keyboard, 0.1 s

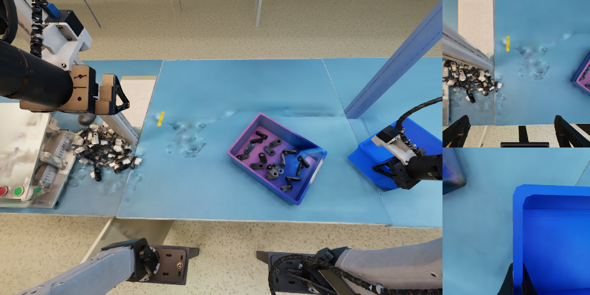R 439 491 191, -17 92 36, 86 -4 50, 7. L -237 246 234, 2 88 48, 100 1 -6, 93. Camera 566, -3 88 48, 100 3 0

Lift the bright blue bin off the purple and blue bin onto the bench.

R> x7
